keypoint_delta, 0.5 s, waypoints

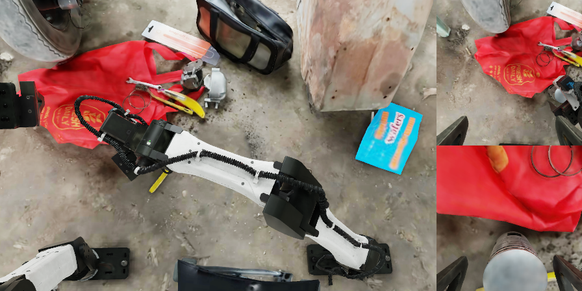R -145 776 226, -25 93 27, 74 0 67, 94. L -327 522 232, -3 87 49, 100 1 4, 94. Camera 834, 4 96 29, 100 -4 0

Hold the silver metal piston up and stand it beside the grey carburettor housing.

R500507500503501498503500497
